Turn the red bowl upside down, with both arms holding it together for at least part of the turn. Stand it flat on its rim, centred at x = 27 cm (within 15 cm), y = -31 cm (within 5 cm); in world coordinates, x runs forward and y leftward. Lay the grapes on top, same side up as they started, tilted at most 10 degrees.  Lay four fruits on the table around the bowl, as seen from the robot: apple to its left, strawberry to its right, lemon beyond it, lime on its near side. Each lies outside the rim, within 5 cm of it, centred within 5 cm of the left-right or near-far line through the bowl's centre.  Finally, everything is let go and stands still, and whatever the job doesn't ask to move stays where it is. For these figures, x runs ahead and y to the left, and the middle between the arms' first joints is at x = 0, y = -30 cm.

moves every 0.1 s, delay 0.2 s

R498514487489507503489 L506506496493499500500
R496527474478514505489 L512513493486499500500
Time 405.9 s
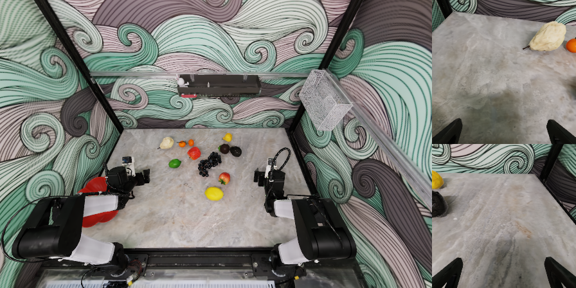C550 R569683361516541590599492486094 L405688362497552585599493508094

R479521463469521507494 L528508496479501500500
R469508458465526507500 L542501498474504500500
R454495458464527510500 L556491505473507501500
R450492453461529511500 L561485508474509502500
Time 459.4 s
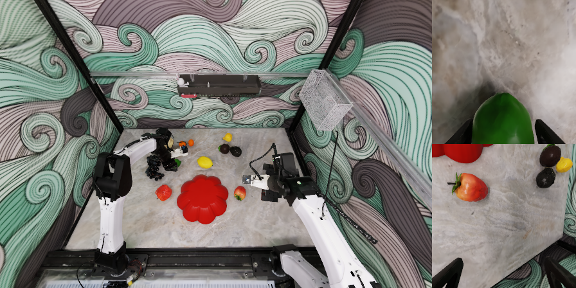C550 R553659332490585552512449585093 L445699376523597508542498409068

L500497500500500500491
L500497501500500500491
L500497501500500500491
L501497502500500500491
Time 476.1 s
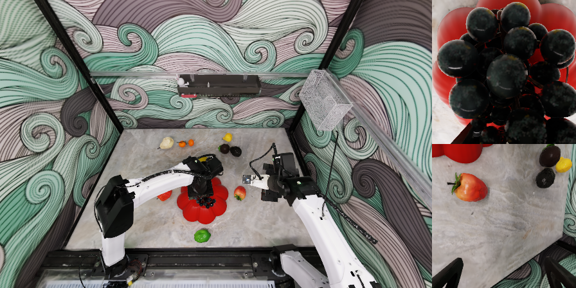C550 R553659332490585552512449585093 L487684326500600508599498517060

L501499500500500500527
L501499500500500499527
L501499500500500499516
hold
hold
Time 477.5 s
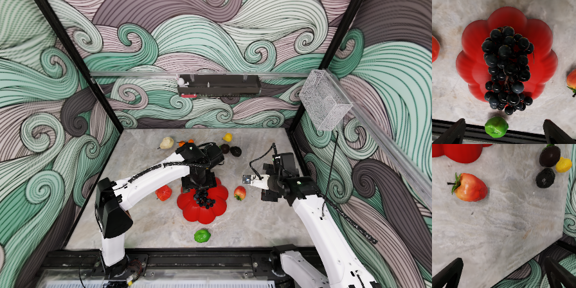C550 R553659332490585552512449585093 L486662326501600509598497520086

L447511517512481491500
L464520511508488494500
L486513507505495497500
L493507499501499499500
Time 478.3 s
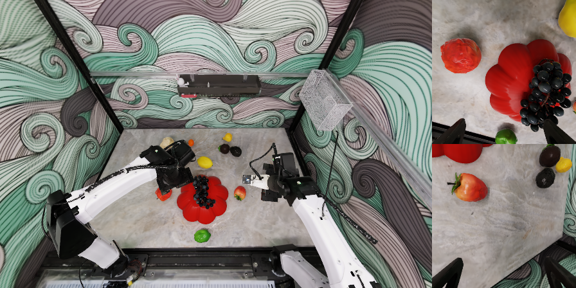C550 R553659332490585552512449585093 L465663328503598518591490541086

L497494500
L497494500
L497495500
L498497500
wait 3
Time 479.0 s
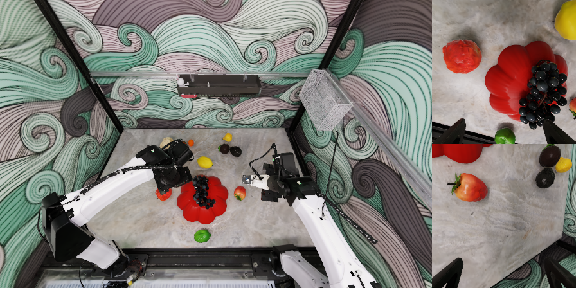C550 R553659332490585552512449585093 L464661328504598520590488542086

hold
hold
hold
hold
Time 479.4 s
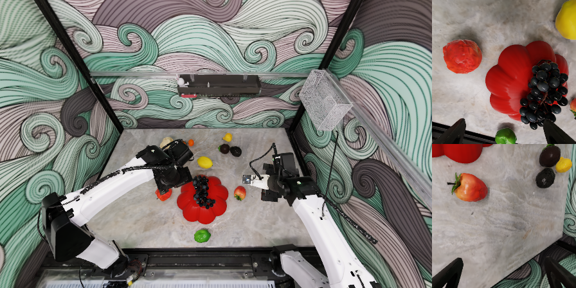C550 R553659332490585552512449585093 L464662328504598520590488541086

hold
hold
hold
hold
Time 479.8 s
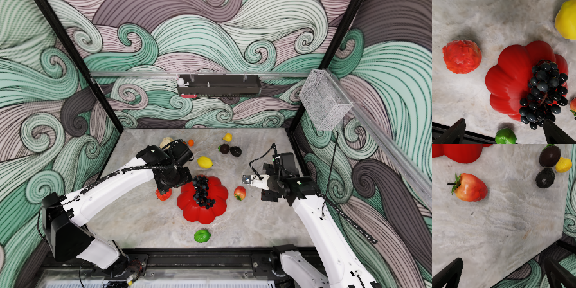C550 R553659332490585552512449585093 L464662328504598520590488541086

hold
hold
hold
hold
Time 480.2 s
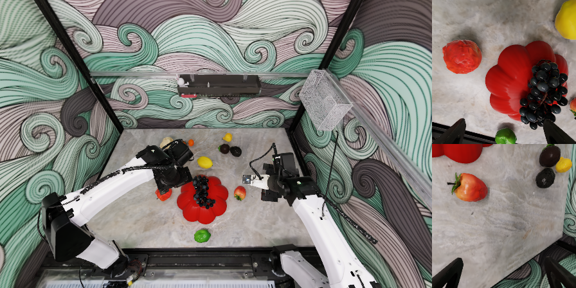C550 R553659332490585552512449585093 L464662328504598520590488541086

done
